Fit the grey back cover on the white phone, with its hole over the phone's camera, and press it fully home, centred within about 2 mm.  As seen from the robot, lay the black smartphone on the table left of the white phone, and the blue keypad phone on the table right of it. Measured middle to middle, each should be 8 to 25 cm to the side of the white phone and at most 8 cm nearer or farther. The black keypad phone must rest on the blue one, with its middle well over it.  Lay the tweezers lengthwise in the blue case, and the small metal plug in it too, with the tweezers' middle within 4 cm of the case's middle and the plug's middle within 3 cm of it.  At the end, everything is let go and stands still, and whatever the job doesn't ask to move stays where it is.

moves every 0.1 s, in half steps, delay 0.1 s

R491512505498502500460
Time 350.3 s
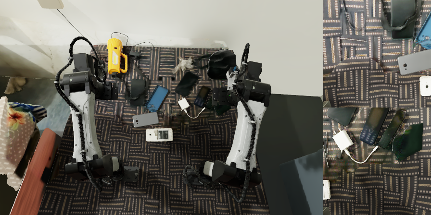C560 R569658351501589546600501495094 L443658356503589546600498496094

R482524511496506499460
R464546523490510500460
R457558532488516500473
R447578544484524500483
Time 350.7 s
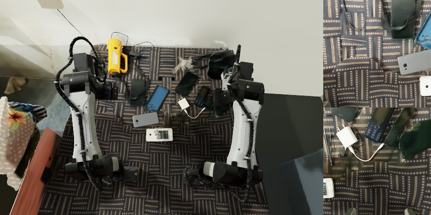C560 R562664353499591541600503496032 L443658356503589546600498496094

R441594554482532499500
R432606562480538499500
R427612566482542499500
R429610566482544499500
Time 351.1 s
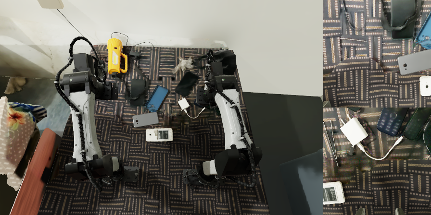C560 R549681360502596527599502486028 L443658356503589546600498496094

R430606562484542501500
R441590556488538500500
R446576548490534500500
R459550540496528501500
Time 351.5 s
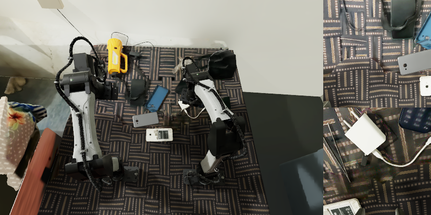C560 R538698367504599515596500472028 L443658356503589546600498496094

R468530538498522500500
R484508528502516500500
R491496519504510499500
R497494508502506498500
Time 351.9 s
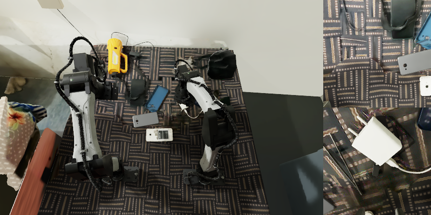C560 R534705372505599512593500463028 L443658356503589546600498496094

R497492506
R497492504
R497492504
R499496504
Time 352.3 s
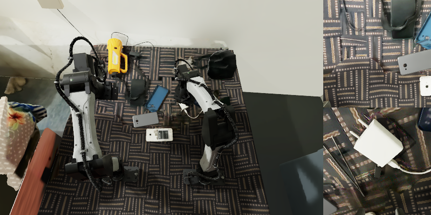C560 R533704372504599513592501462028 L443658356503589546600498496094

hold
R504502499
R505502497
R505500497
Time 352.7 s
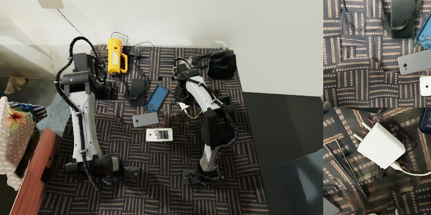C560 R533704373505599513592500461028 L443658356503589546600498496094

R503500496
R503500496
R501500496
R501500496
R501500496
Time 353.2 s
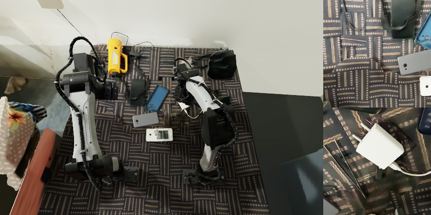C560 R533704373506599513592500461028 L443658356503589546600498496094

hold
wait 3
R499516496502502500500
R497532493502504500500
R494560487502510502500
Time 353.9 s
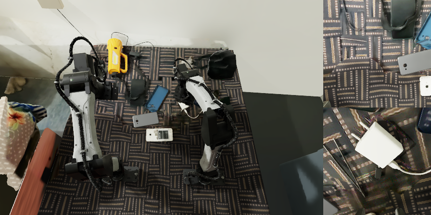C560 R533705372506599512592499461028 L443658356503589546600498496094

R494580485504514503500
R493564495508512503500
R493558507512510504500
R494552515515510506500
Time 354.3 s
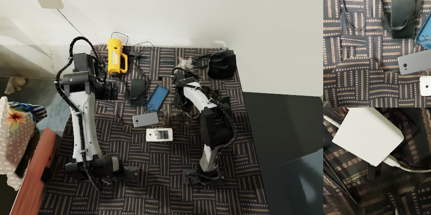C560 R533716368507599509590497457028 L443658356503589546600498496094

R496558512512508504500
R497550508510508504500
R496544512508506503500
R498540512508504503500
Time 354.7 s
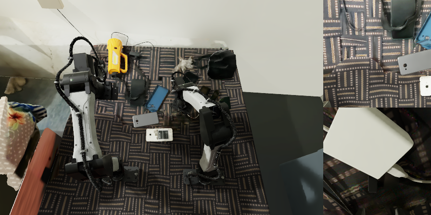C560 R532722368506599511589499454028 L443658356503589546600498496094

R500540510506502501500
R501538506
R501530504
R504528503
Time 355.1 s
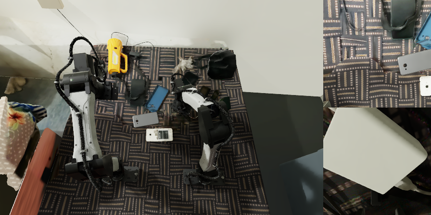C560 R532726370506599513589500454028 L443658356503589546600498496094

R504528503
R504532501
R504532499
R506526499
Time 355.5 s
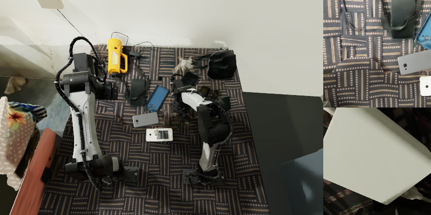C560 R532728370506599513589501454028 L443658356503589546600498496094

R506518499
R504516499
R507516497
R507516497
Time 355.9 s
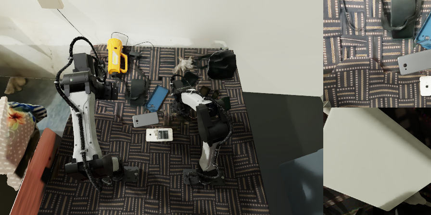C560 R532729370506599513589501454028 L443658356503589546600498496094

R505512497
R502506500
hold
hold
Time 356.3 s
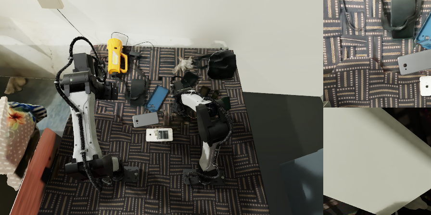C560 R532731370506599514589501454028 L443658356503589546600498496094

hold
R502502500500500500472
R502502500500500500472
R500500498498500500490
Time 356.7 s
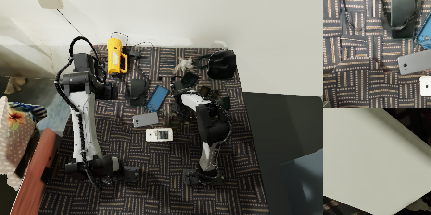C560 R532731370506599514589501454010 L443658356503589546600498496094

R500500498498500500491
R500500498498500500491
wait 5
R498484498
R499470496
R495442493
R493414491
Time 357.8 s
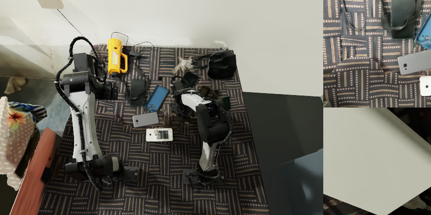C560 R532730369507599512589500454009 L443658356503589546600498496094

R471378504510502502491
R452352509516500500491
R416348530525500496491
R394358544531502493491
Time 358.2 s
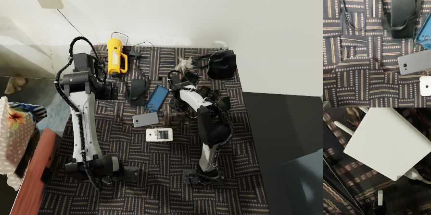C560 R525715373507598518589502454009 L443658356503589546600498496094

R389382550530504490491
R395412548526506488491
R419438542521508485491
R436442535519508485491
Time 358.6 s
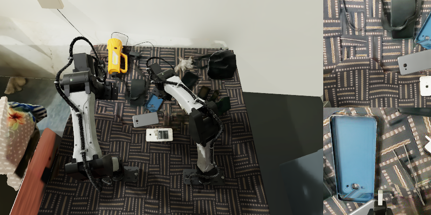C560 R503699384508593535590508457009 L443658356503589546600498496094

R456446525516508488491
R469450519514506490491
R491466505507506491491
R502478498503504492491
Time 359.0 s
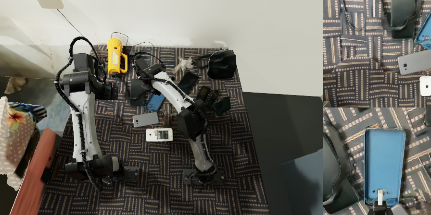C560 R495694389512590542589508456009 L443658356503589546600498496094

R507484493501504494491
R505484495
R503482496
R501482496
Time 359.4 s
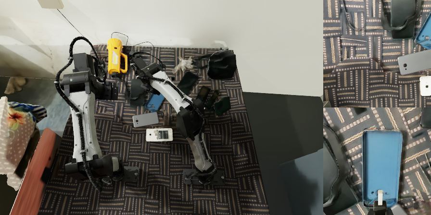C560 R496694388515590540589506454009 L443658356503589546600498496094

R498482498
R498484500
R498490500
R500496498
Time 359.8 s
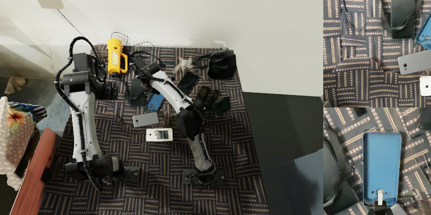C560 R496692388515590541589506454009 L443658356503589546600498496094

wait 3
R498512502497498504491
R497526506493500505491
R493556509485500508491
R488584512476500510491
R486582510478498511491
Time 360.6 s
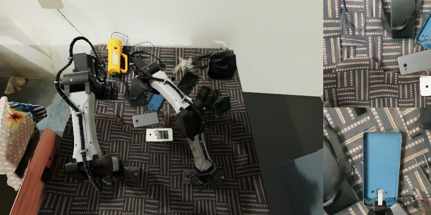C560 R495695388515591538589505454009 L443658356503589546600498496094

R485590516475500514491
R479586519477498519491
R477594521477498519491
R477596521479498519491
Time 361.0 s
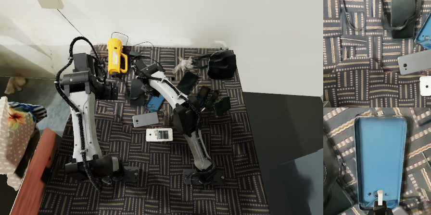C560 R495708389513595527588501452009 L443658356503589546600498496094

R479582521483498518491
R479564519489496517491
R483552518492496515491
R485548518494496513491
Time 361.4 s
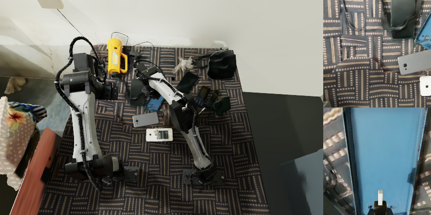C560 R494717391510597522587502451009 L443658356503589546600498496094

R490548515494496511491
R492550511495496509491
R495550507493496507491
R495548503491496505491
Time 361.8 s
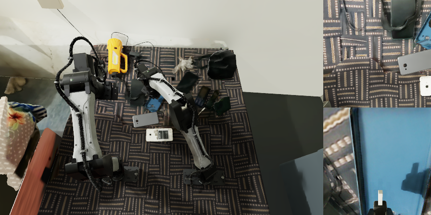C560 R493719393508597523587504451009 L443658356503589546600498496094

R497550504491496505491
R499550504491496505491
R499548506493496507491
R499544504493496505491
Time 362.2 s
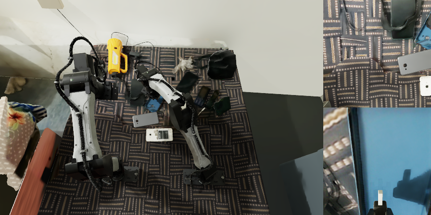C560 R493721393508597522587504451009 L443658356503589546600498496094

R500542500491496505491
R498538498491496505491
R498538498491496505491
R498536498491496505491
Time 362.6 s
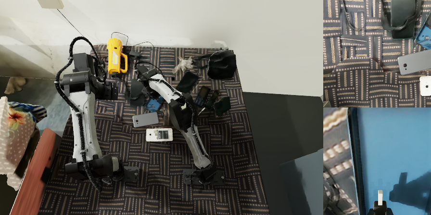C560 R493722394508597522587504451009 L443658356503589546600498496094

R498536498491496505491
R501532496493498505491
R501522496495498503491
R498508500
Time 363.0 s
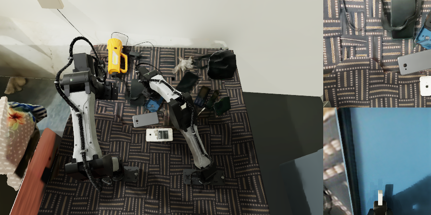C560 R493727393506598519588504452009 L443658356503589546600498496094

hold
hold
hold
hold
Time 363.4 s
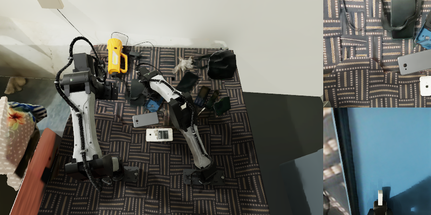C560 R493727393506598519588504453009 L443658356503589546600498496094

R498502502500500500514
R498502502500500500512
R498502502500500500510
hold
hold
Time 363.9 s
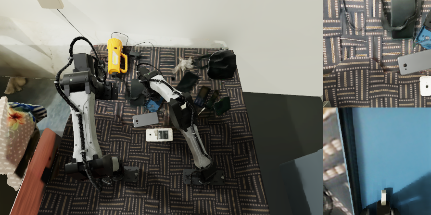C560 R492727394504598519588505453021 L443658356503589546600498496094

hold
R503488496
R501476492
R500452490
R498430486
R510404475502496498500
R524386463500490498500
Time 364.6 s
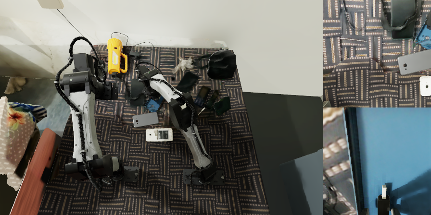C560 R492723394505598519588505453021 L443658356503589546600498496094

R560384440503470496500
R588376427507454497500
R602386427509446497500
R596400454516444502500
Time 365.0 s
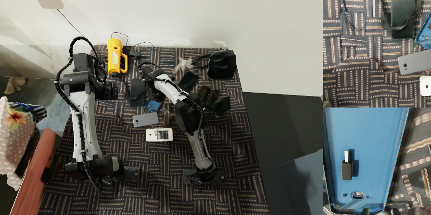C560 R504714381507599514595498468021 L443658356503589546600498496094

R576424469516446502500
R561442469514448502500
R540448478514456504500
R529448482516464504500
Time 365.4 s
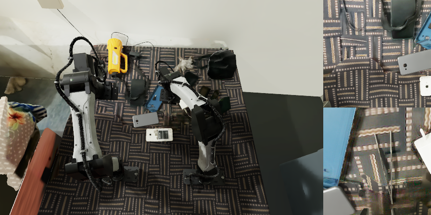C560 R518709375504599516600498491021 L443658356503589546600498496094

R513448494515476506500
R502452498513486506500
R498456502513492506500
R498458502511496506500
